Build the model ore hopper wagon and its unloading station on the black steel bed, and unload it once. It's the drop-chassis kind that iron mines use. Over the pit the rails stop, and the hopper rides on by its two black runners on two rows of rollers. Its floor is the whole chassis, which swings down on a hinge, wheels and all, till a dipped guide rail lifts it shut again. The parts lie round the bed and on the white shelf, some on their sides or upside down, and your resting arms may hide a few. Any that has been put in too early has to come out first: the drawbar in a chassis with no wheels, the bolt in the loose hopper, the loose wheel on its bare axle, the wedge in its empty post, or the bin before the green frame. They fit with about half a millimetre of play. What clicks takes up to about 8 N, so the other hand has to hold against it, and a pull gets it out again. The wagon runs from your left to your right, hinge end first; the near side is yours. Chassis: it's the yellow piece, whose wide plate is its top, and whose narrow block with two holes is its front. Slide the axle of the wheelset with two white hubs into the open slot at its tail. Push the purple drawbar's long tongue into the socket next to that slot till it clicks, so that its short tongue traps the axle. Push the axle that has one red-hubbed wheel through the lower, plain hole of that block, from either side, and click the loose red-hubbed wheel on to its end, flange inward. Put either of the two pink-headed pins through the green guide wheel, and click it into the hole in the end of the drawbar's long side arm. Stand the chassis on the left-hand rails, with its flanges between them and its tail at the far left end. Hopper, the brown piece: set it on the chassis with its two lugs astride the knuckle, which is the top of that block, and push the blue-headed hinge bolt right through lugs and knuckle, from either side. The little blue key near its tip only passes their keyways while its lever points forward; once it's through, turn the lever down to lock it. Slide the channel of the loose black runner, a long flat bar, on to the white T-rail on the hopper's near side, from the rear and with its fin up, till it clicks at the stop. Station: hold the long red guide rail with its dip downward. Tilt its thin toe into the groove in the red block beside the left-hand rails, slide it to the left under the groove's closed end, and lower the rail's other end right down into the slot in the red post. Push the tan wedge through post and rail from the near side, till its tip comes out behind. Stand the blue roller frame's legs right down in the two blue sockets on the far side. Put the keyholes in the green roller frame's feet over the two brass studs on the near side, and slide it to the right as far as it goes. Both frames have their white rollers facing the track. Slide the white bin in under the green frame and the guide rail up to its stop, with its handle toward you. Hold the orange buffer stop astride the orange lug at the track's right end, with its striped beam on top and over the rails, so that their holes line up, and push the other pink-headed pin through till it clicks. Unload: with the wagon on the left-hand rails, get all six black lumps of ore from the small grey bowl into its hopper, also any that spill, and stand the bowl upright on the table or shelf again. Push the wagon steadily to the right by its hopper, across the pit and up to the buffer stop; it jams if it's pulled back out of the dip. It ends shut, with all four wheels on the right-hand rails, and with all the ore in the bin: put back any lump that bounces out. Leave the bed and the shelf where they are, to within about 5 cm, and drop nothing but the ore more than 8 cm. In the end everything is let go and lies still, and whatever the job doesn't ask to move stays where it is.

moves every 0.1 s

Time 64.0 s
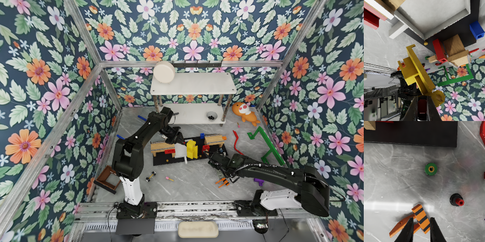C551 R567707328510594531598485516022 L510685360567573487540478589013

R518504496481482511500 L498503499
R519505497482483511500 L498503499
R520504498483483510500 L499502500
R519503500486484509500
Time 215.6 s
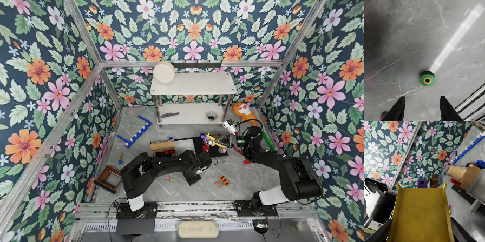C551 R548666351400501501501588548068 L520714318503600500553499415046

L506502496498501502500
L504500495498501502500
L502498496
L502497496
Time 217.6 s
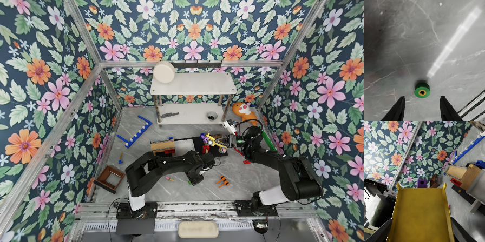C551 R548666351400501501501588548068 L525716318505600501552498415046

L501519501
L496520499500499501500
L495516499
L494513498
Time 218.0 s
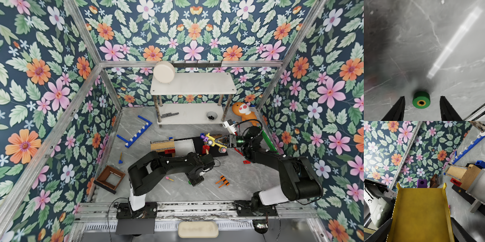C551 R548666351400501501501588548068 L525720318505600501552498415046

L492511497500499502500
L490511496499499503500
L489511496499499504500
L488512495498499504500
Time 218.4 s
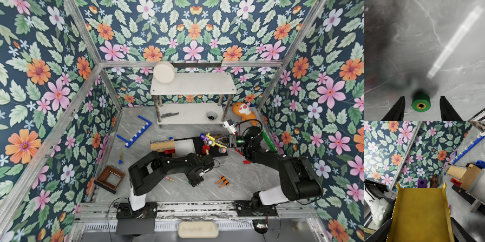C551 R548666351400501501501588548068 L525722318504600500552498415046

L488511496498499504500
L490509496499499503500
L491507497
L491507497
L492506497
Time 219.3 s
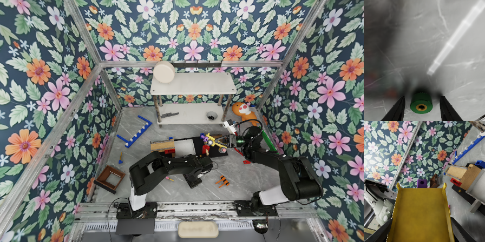C551 R548666351400501501501588548068 L522725316501600498552498415046

hold
hold
hold
hold
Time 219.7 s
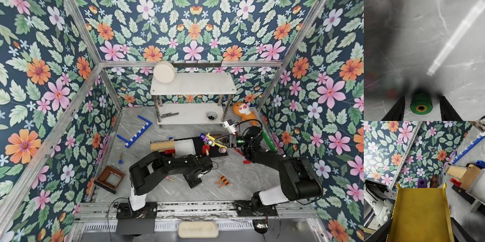C551 R548666351400501501501588548068 L522725316501600498552498415046

L500499501500500500463
L500499500500500500463
L500499500500500500481
L500499500500500500485
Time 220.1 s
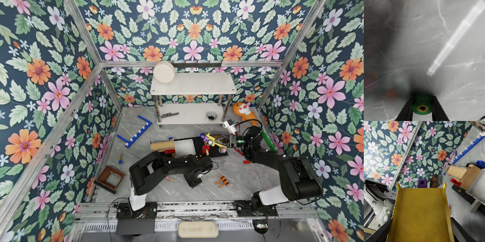C551 R548666351400501501501588548068 L522725316501600498552498415025

L500499500500500500485
L500499500500500500485
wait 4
R499508499495500498490 L490488498499499504490
R498517498491500496490 L480477495498498508490
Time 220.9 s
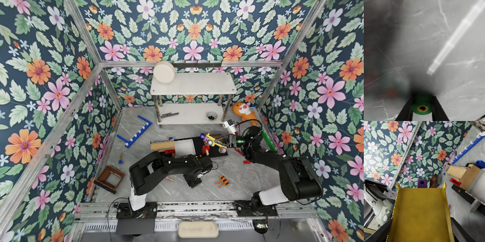C551 R548667351400502501502588547068 L520724315498600497552498415025

R498521497488500495490 L476471494498497509490
R498517496490500495490 L479460499502496505490
R499511495492499496490 L481454504506495500490
R499506494495499497490 L481454506508494499490
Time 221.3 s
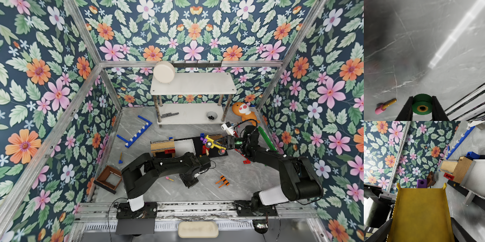C551 R549673352400507502507592538068 L514714314495600498555501416025

R499504492497498497490 L480453507508493498490
R499503491497498497490 L478455505507493499490
R498501491497497497490 L478456505507493499490
R498501489497497498490 L479454505508494498490
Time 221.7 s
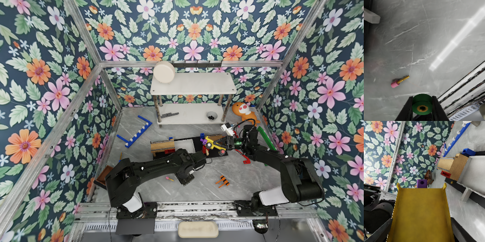C551 R549675352401510502510593536068 L508702315497600505560505420025

R498502487497496498490 L479453505508494498490
R498502486497496498490 L479455505508494498490
R498501485497496498490 L479454505508493497490
R498499485497496498490 L479454505508493497490
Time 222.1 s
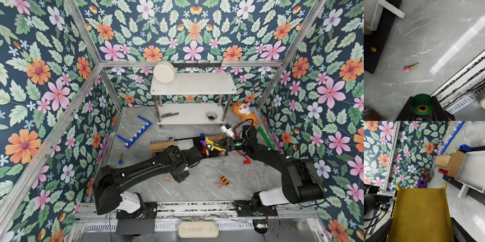C551 R549677350401513502513593534068 L503689315501599511564508424025

R498498484497495498490 L480455505508493497490
R498498483497495498490 L481454504507492497490
R498498481496494498490 L480454503506492496490
R498499480496494499490 L482457502505492496490
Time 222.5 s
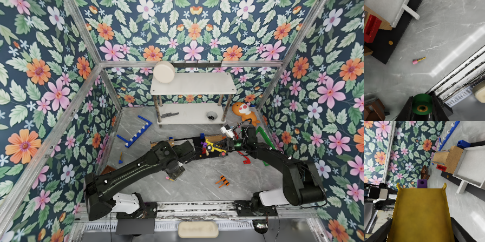C551 R549677349401517500516593533068 L498675316504598517570509429025

R498498478495494499490 L490456505503487493490
R498497476495494499490 L498455508501484492490
R498495478495494500490 L502465508500486493490
R498494477495494500490 L517483510494485494490
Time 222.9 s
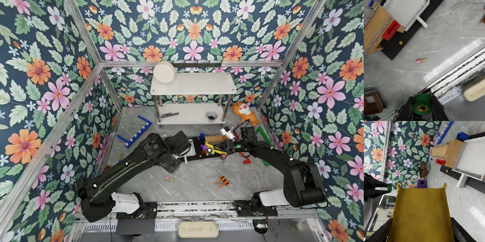C551 R550678346402520497518593531068 L496662318509597521579505439025

R499494475495494500490 L529499510488484495490
R498494477495494501490 L528502510490487496490
R499492475495494501490 L530506510488487496490
R499491473494493501490 L530508509487486496490
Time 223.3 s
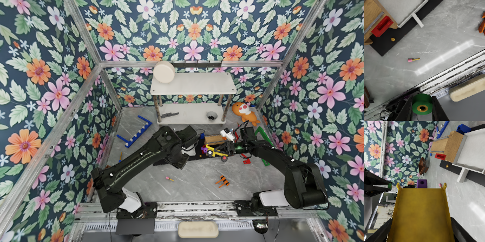C551 R550678342403523495520593530068 L504665321507599510587499450025

R499489472494493500490 L535511517488486497490
R499488472494493500490 L537516522489487499490
R499490475494494501490 L530512518493490498490
R496491479496494502490 L520512514496493499490
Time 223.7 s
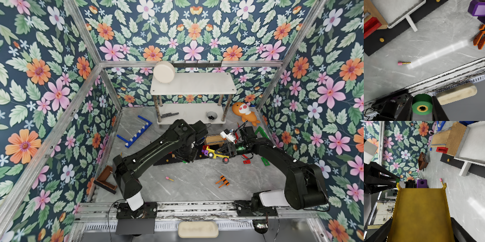C551 R550677339404526491522593530068 L513671327505600500592496461025

R492492483499494502490 L511514510498496499490
R486495496503496503490 L508510508
R483497509505498503490 L507508507
R482501511503500504490 L505507504
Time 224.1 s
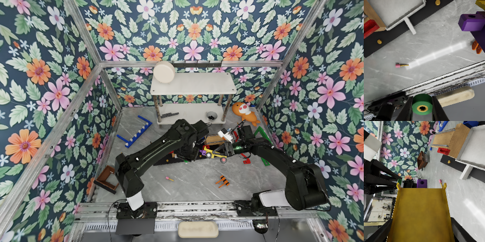C551 R547677340404527491522590538068 L514672328506600500593495463025

R483508506497500504490 L504506503
R484513500492500503490 L503506502
R484514499490500503490 L503506502
R485511498491500503490 L502505502
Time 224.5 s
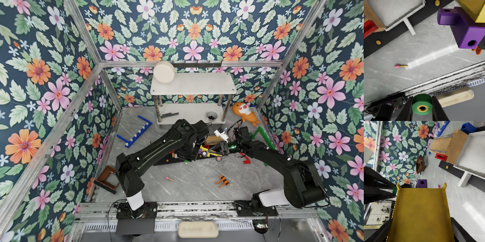C551 R542680343404526492522591536068 L515673329506600500593495463025

R484510497491499504490 L502503501
R484509495491499504490
R484508494492499504490
R485507492492499504490
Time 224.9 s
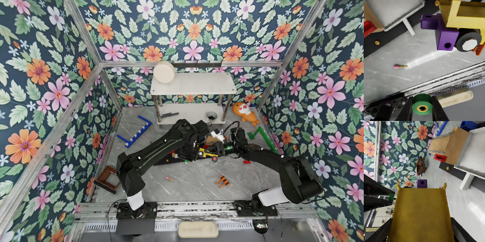C551 R538683344403524492520593531068 L515674329506600499593494464025

R486505492492499504490
R486504491492499505490
R486503490492499505490
R486502488492499505490
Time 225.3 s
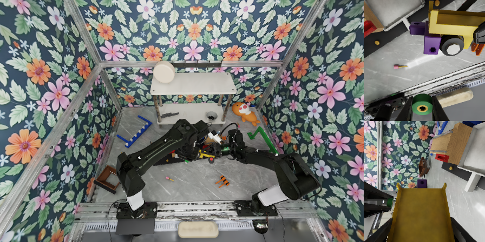C551 R534685343402520492518595525068 L515674329506600499593494464025

R486500488493499506490
R487498487493499506490
R488497486493499506490
R489495485493498507490
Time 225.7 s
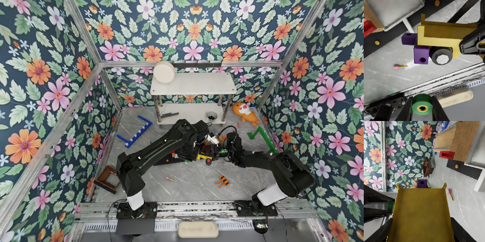C551 R530685341402515492513597519068 L515674329506600499593494464025

R490495484493498507490
R491494483493498507490
R491493481493498507490
R492490480494498508490
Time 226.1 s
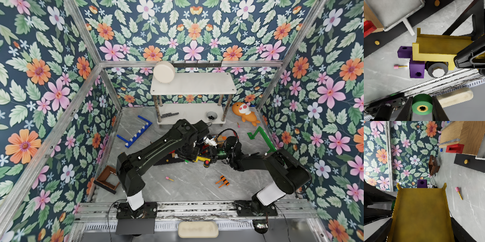C551 R527684337401509490508599513068 L515674329506600499593494464025

R493490480494498508490
R495495481493498505490
R497499484493498503490
R499504486494498501490
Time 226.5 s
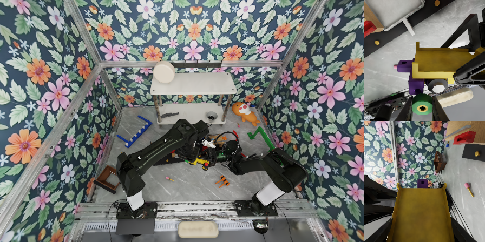C551 R525683333401504489503600507068 L515674329506600499593494464025

R499507487494498499490
R499508486494497499490
R499509486494497498490
R500511486494497498490
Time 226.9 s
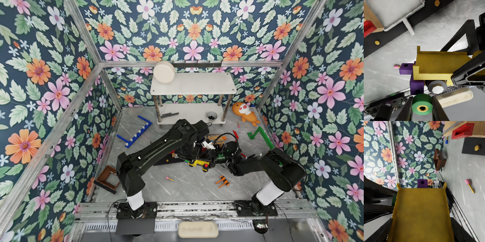C551 R525684332401504487504600503068 L515674329506600499593494464025

R501509488495498498490
R501508489495498499490
R501506491496498499490
R500505491497498499490
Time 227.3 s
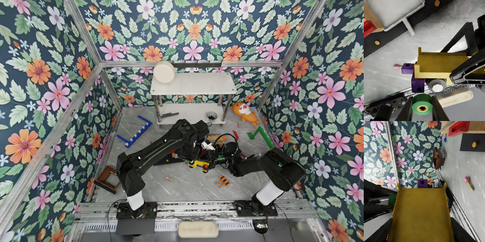C551 R525685331401505487505600500068 L515674329506600499593494464025

R500504491
R500504491
R501503493
R501501495
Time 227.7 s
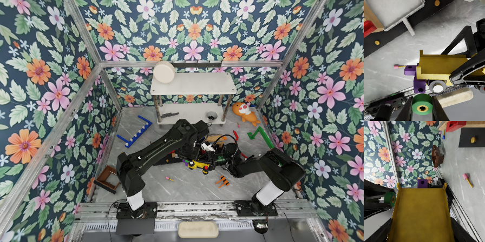C551 R525686329401506486506600498068 L515674329506600499593494464025

R500499498
R500499498
R500498499
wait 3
L503503503501500498490
L506505505502500496490
L509506507502501495490
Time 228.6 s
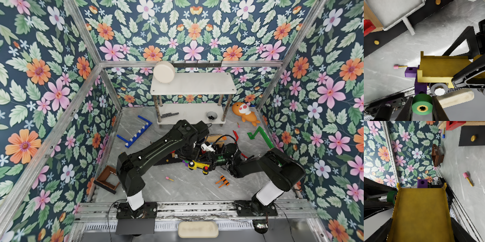C551 R525686329401506485506600498068 L515675329505600499593494464025

L506504506502501495490
L503502504501500496490
L499503502
L497502501500500498490
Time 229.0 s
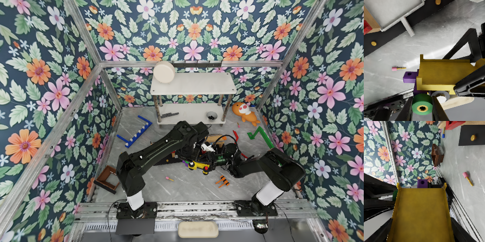C551 R525686329401506485506600498068 L516678330506600498593493465025

L497500501
R500498501 L497499501
R500498501 L497499501
R500498501 L497499501
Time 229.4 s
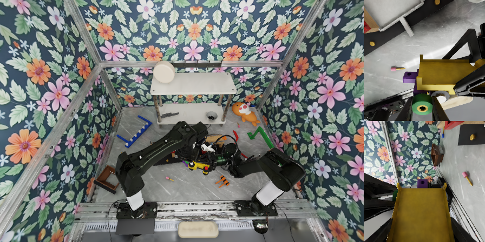C551 R525687329401506485506600498068 L516678330508600498593492465025

R500498501 L497499501
R500498500 L498499500
R500498501
R500498501
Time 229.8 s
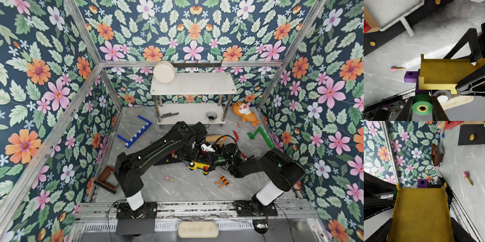C551 R525687329401506485506600498068 L515678329508600498593492465025

R500498501
R500498500
hold
hold
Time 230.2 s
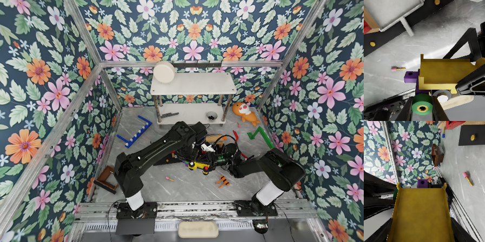C551 R525686329401506485506600498068 L515677329508600498593492464025

hold
hold
L500500500500500501515
L500500500500500501515
L495495497499500503512
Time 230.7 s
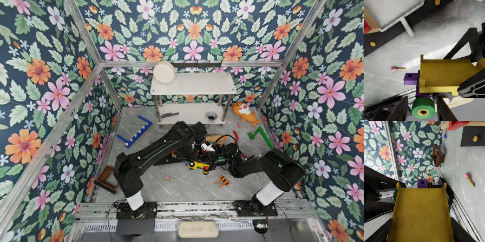C551 R525685329401505485505600500068 L515677329508600498593492464038

R500502500 L491490493497500505500
R500503500 L488485491496500505500
R500503500 L489481492497500505500
R500503500 L500476501500500500500
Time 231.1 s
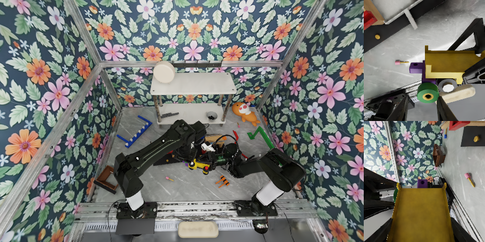C551 R525685329401505485505600500068 L512674327505600496593494465038

R500503501 L509471509503500496500
R500503501 L510479510503500497500
R500503500 L505491506
R499503500 L499501500498500503500
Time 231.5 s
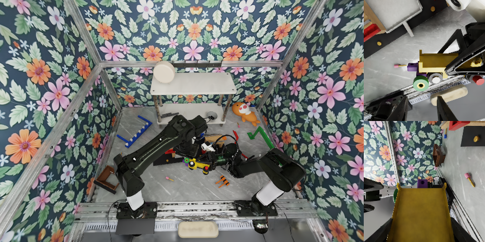C551 R525685329401505485505600500068 L515667330510599500593491464038

R500503500 L498503499497500503500
R500502500 L499502500498500503500
R500502500
L498500499
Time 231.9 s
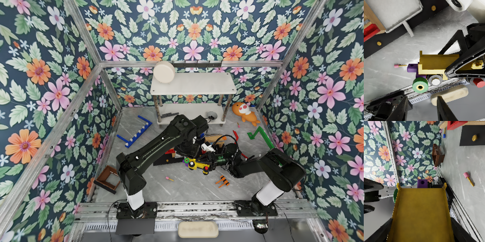C551 R525686329401505485506600499068 L516668330509600499593491464038

L496499497
L495499497
L495499496
L495499496
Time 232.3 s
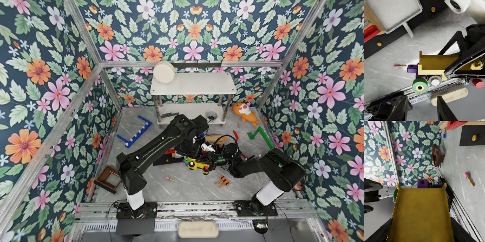C551 R525686329401505485506600499068 L516667331509600500593491464038

L495500496
L495500496
L495501496
L495501496
L488501509502500499496
L480501522505500496500
L482502521505500496500
L480500522508499495500
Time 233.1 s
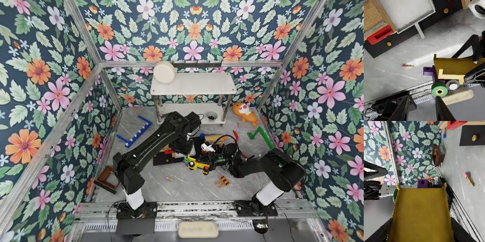C551 R525686329401505485506600499068 L508669335507600499594493467035

L481499524511499493500
L477500528512498492500
L475500534515496491500
L477501536517496490500
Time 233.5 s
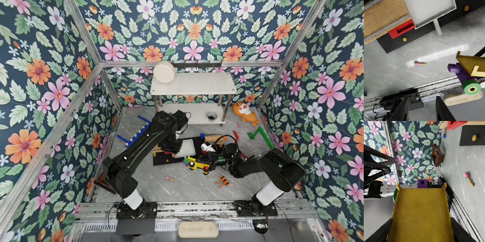C551 R525686329401505485506600499068 L494670337505600499596495472035

L479502537519497490500
L492500535518499490500
L491500536519499491500
L487502537519498492500
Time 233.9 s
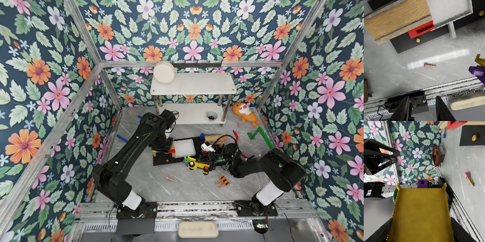C551 R525686329401505485506600499068 L484671339506600503597495477035

L478504537520496493500
L487500535519497493500
L487500534521498494500
L482502533521498494500
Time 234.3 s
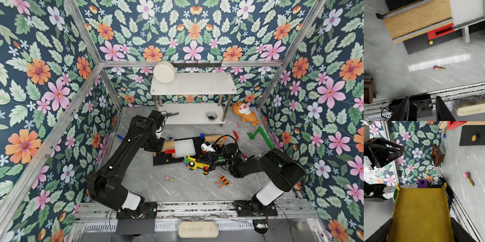C551 R525686329401505485506600499068 L474674340506600507598495483035

L474505533522497495500
L469506532522498496500
L471507530523502496500
L474508530522504497500
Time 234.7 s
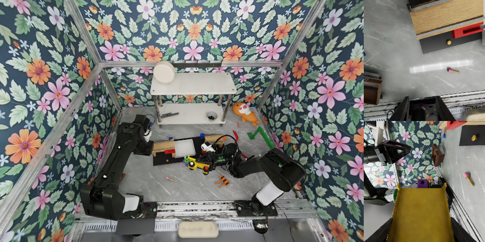C551 R525686329401505485506600499068 L460678338505599511599496489035

L481514526519512496500
L489520523517519495500
L500522522514524494500
L509519523513526494500
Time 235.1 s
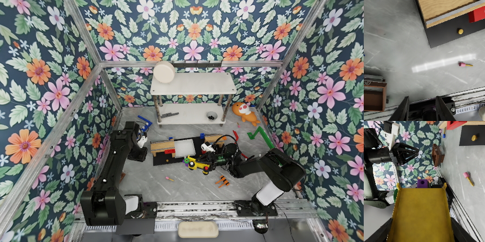C551 R525686329401505485506600499068 L455685334509599508597493477035

L518514529514528493500
L520514530514528492500
L521517530513528492500
L521518529514528492500
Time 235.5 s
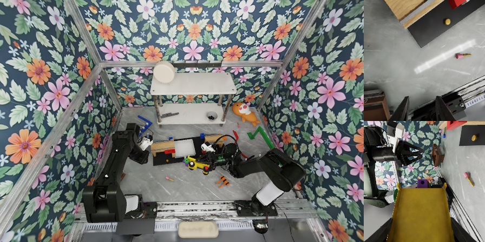C551 R525686329401505485506600499068 L458690333516599503588487455035

L522517529515528491500
L523517528515529490500
L523517527515529489500
L523518526515529489500
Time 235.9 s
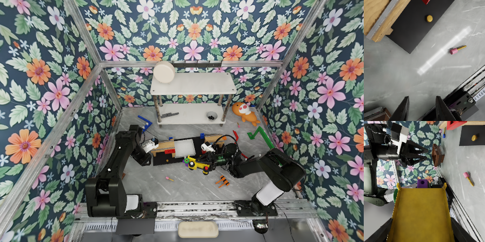C551 R525686329401505485506600499068 L461694333523597497573480434035

L523518524516528488500
L523518523516528487500
L524518522517528487500
L524518522517528486500
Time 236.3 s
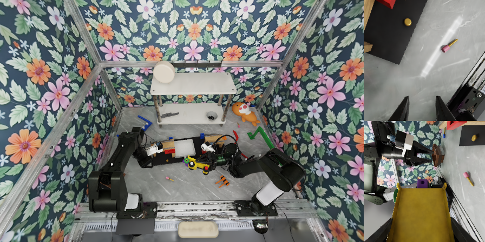C551 R525686329401505485506600499068 L465699331530595491552475418035

L524517521517527485500
L524517520517527485500
L524517518518527484500
L525518517518527484500
